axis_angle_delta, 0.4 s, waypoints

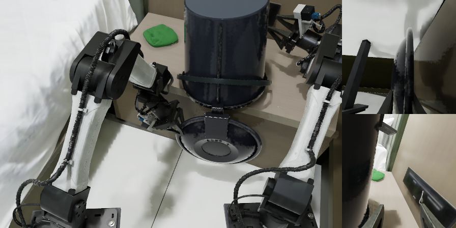R 553 -343 161, 64 76 10, 71 -64 29, 49. L 320 -42 -75, -24 -58 -77, 95 -31 -6, 23. Camera -196 12 702, 60 -2 -80, -4 -100 0

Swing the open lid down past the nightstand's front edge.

right position: 0.0 0.0 0.0; rotation: 0.37 0.89 0.25 0.1; gripper: 5.0
left position: 2.1 0.5 -0.5; rotation: 0.74 -0.67 -0.02 8.1; gripper: 0.0
